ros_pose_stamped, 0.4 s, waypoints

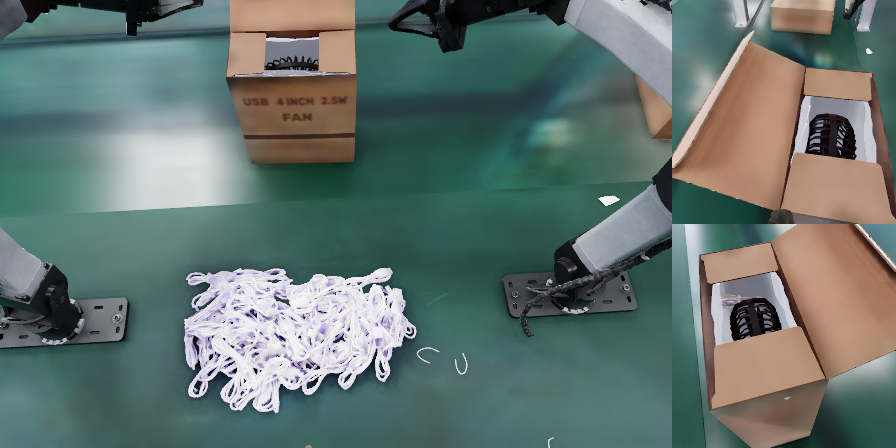R 310 -136 288, 23 82 -52, 96 -28 -2, 0. L 360 140 302, 14 -93 -35, -99 -14 -3, 0. Camera -235 -30 809, 43 -1 -90, -6 -100 -2
right_pose: {position: {x: 0.3104, y: -0.1357, z: 0.2883}, orientation: {x: -0.701, y: -0.520, z: -0.386, w: 0.299}}
right_gripper: {position: 0.0000}
left_pose: {position: {x: 0.3603, y: 0.1403, z: 0.3024}, orientation: {x: 0.614, y: -0.546, z: 0.437, w: 0.366}}
left_gripper: {position: 0.0000}

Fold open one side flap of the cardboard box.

right_pose: {position: {x: 0.3118, y: -0.1354, z: 0.2920}, orientation: {x: -0.697, y: -0.520, z: -0.391, w: 0.301}}
left_pose: {position: {x: 0.3357, y: 0.1657, z: 0.2884}, orientation: {x: 0.675, y: -0.537, z: 0.390, w: 0.322}}
